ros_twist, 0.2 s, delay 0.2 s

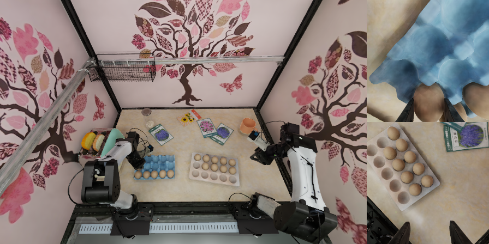R 211 -308 221, 33 34 -88, 70 -71 -1, 49. L 235 310 52, 1 0 -100, -70 -71 -1, 38. Camera -131 43 888, 64 0 -77, -1 -100 -1

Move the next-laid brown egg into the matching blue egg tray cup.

right_twist: {linear: {x: 0.000, y: 0.000, z: 0.000}, angular: {x: 0.00, y: 0.00, z: 0.00}}
right_gripper: {position: 0.049}
left_twist: {linear: {x: -0.002, y: 0.000, z: -0.001}, angular: {x: 0.00, y: 0.00, z: 0.00}}
left_gripper: {position: 0.033}
